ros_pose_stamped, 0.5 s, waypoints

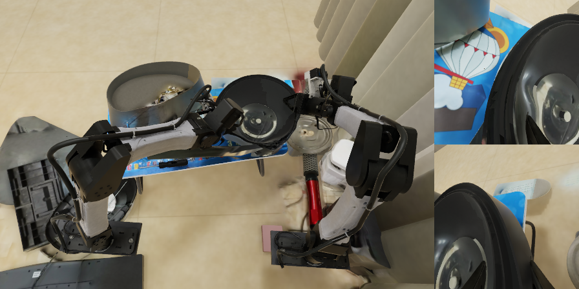R 478 -258 91, 60 56 -57, 31 -82 -48, 42. L 379 -24 89, 68 -14 -72, 26 -87 42, 35. Camera -86 -28 824, 46 2 -89, 6 -100 1
right_pose: {position: {x: 0.4777, y: -0.2585, z: 0.0905}, orientation: {x: -0.884, y: -0.057, z: -0.356, w: 0.297}}
right_gripper: {position: 0.0423}
left_pose: {position: {x: 0.3786, y: -0.0238, z: 0.0890}, orientation: {x: 0.905, y: 0.204, z: 0.340, w: 0.155}}
left_gripper: {position: 0.0350}

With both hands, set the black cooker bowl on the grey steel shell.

right_pose: {position: {x: 0.4814, y: -0.2536, z: 0.1135}, orientation: {x: -0.872, y: -0.057, z: -0.368, w: 0.318}}
right_gripper: {position: 0.0000}
left_pose: {position: {x: 0.3737, y: -0.0275, z: 0.0976}, orientation: {x: 0.909, y: 0.181, z: 0.342, w: 0.152}}
left_gripper: {position: 0.0004}
